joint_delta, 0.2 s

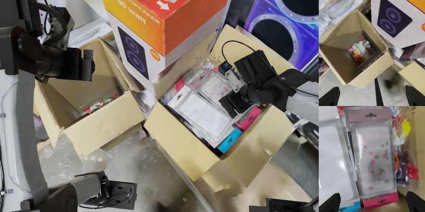R joints 36 99 74 -44 5 -10, 331 -86 537, 35 15 -93, 69 -71 14, 92. L joints 14 78 99 -83 7 12, 280 359 737, 48 0 -88, 0 -100 0, 92. Camera -3 101 1200, 39 7 -92, 11 -99 -3

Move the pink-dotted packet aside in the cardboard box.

R505550537501485468500
